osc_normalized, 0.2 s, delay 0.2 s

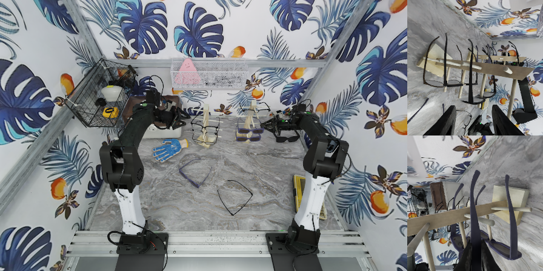R 538 -276 144, 37 80 -46, -15 -44 -88, 12. L 495 145 233, 31 -80 -51, 8 -51 86, 47. Camera -53 61 794, 62 0 -78, 0 -100 0

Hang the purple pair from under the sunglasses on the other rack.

[0.002, 0.000, -0.006, -0.003, 0.004, 0.002, -0.11, 0.000, 0.000, 0.000, 0.000, 0.000, 0.000, -0.02]
